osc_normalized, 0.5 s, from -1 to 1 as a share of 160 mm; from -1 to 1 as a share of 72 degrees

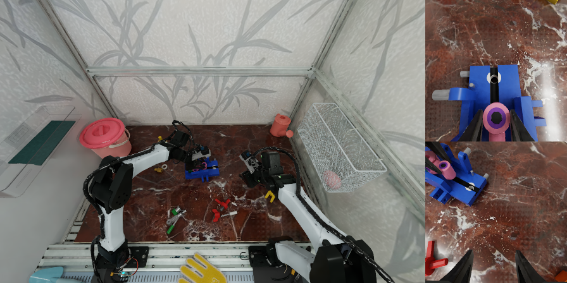R 309 -210 127, 55 39 -74, 58 -82 0, 50. L 384 -9 79, 6 -71 -70, -100 -9 0, 27. Camera -53 -57 797, 64 0 -77, 0 -100 0

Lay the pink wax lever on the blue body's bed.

[0.000, 0.000, 0.000, 0.000, 0.000, 0.000, -0.05, 0.002, 0.003, -0.058, 0.000, 0.000, 0.000, 0.65]
